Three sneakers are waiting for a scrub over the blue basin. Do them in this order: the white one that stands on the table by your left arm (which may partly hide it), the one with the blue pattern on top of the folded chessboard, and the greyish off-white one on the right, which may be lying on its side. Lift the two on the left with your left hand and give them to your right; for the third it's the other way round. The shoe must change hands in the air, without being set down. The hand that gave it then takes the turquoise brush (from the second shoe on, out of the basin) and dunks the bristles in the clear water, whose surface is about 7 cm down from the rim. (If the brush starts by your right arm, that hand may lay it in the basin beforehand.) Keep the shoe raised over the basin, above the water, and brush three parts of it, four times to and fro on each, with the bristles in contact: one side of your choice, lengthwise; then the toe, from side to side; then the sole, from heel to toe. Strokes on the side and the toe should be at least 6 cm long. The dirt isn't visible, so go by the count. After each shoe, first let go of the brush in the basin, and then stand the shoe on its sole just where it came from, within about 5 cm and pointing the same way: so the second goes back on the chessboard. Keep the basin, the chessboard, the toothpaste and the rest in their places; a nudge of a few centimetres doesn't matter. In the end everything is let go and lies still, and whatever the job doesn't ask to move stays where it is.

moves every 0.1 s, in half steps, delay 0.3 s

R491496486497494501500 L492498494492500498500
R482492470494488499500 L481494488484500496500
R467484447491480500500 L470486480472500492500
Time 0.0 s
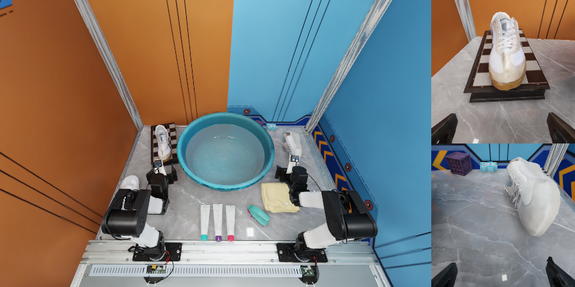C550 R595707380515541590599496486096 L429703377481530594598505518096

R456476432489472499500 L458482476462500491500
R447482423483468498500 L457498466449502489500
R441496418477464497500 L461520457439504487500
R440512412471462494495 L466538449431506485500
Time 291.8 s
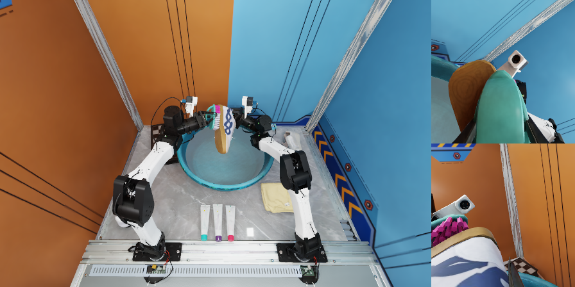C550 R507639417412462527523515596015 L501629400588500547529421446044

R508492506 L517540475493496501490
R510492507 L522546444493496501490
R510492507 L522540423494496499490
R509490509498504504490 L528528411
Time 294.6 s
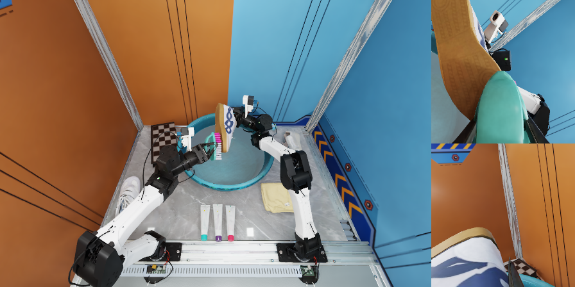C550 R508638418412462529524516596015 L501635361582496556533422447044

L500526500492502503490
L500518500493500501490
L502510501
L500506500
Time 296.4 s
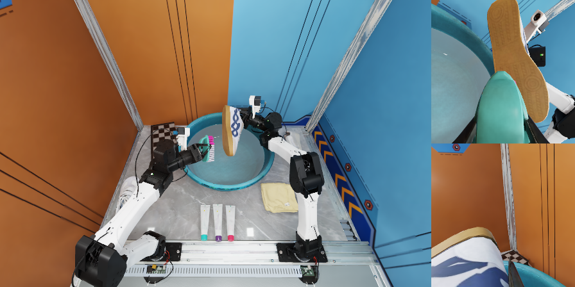C550 R520634413410471531531506595015 L494645366577521561552425460044

R565542496494518468490 L521584542484486557490
R566542494494518468490 L518580543485484555490
R565540491493518469490 L517578540486484553490
R564538490495516470490 L517576540486484553490
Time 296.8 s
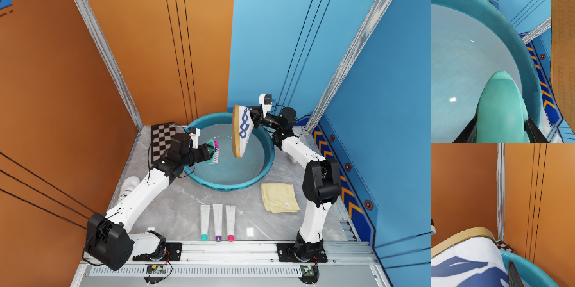C550 R530632410410482540541498591015 L499660372565548559572437472044

R562538489494516472490 L516578538487484552490
R563538492494518472490 L517578536487484552490
R563542492494518472490 L517580533487486552490
R561542491496516473490 L516580531488486550490
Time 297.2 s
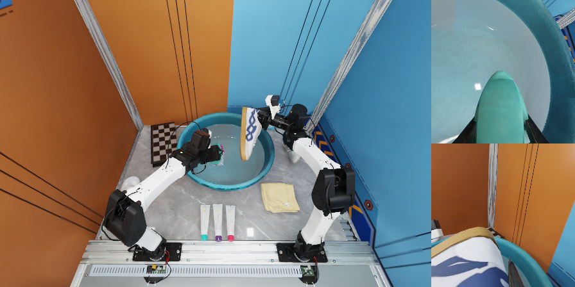C550 R540632407412493547548489587015 L505673378548567557587454482044

R556544491497516476490 L512582529487486547490
R555546490497514476490 L509584525487486547490
R550544490498512478490 L509582522487486543490
R543540491498508481490 L502578517490486537490
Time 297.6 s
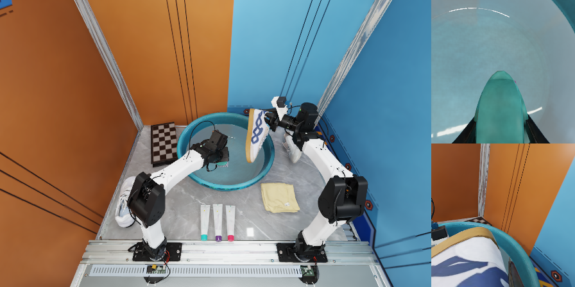C550 R549632405417502556555480581015 L511686383529580553595473488044

R536536492499506484490 L496576512490488533490
R523532494497502489490 L490570506493490526490
R515528497497500494490 L488562505496492521490
R511526497496498495490 L487554503497494514490
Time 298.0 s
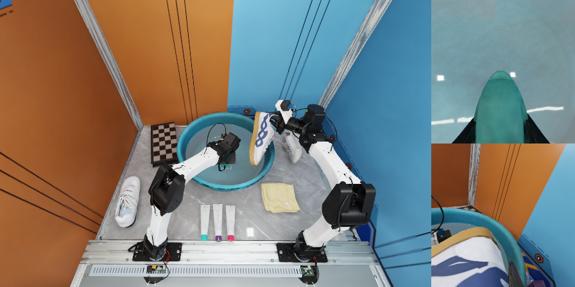C550 R556635404422508562558473576015 L514699386514586549599488492044

R508524497495498497490 L490538502499494511490
R508520497496498500490 L490540502500496509490
R508516497495496502490 L491542500500496509490
R505516498495496502490 L489546499500496509490
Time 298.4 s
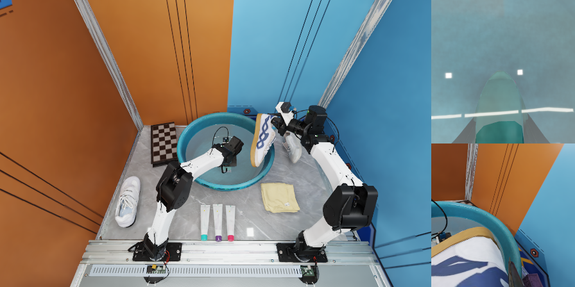C550 R557636403424511564559470575014 L514705386509588547600493494044

R505512498495496502490 L491544500499496511490
R504512497495496502490 L491542500500496509490
R497512496496494503490 L493540501500496509490
R495510497497494501490 L492542498500498509490
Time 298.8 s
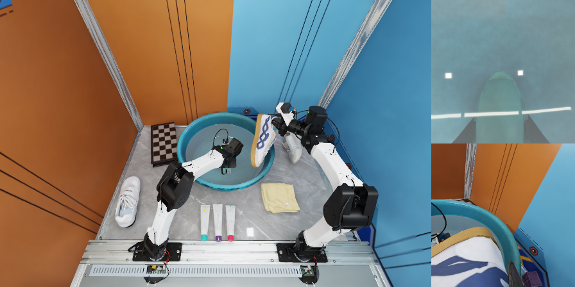C550 R559637404424511564559470575014 L514709387509588547600493495044

R496508498 L491536500500498509490
R497504501 L490532497497498510490
R499504502 L490526497497498510490
R500504504 L490524497497498510490
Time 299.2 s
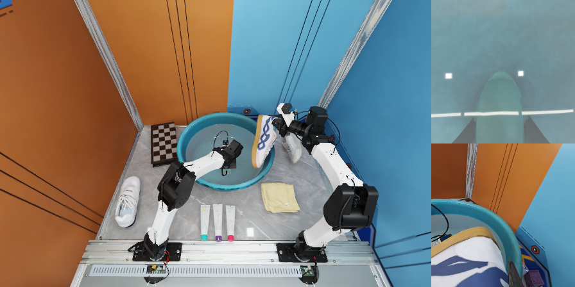C550 R558638403423512563558472576014 L514711387509587548600493495044

R502506505 L489522499498498508537
R502504505 L490522497498498508537
R500504504 L492520498498498508532
R500504504 L493516496498498508500
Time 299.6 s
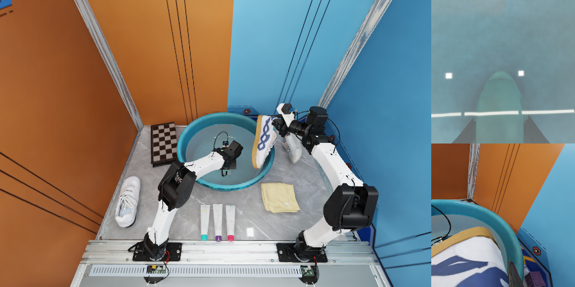C550 R558637402422511562557472577014 L514712387508588548600493495048

R500504504 L496512495
R500504504 L496506495
R500502504 L495506497
L496506498
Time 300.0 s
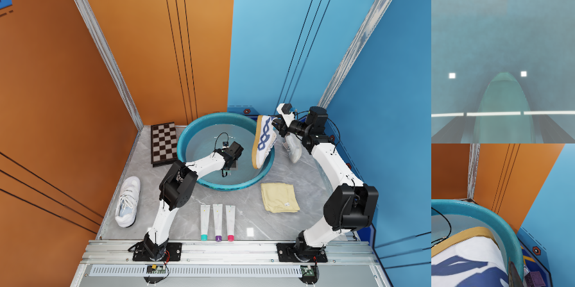C550 R558638403422512562557472577014 L513714387505587548600496496079

L496506498
R500496500 L496504498
R500496500 L497504496
R500496500 L499504497
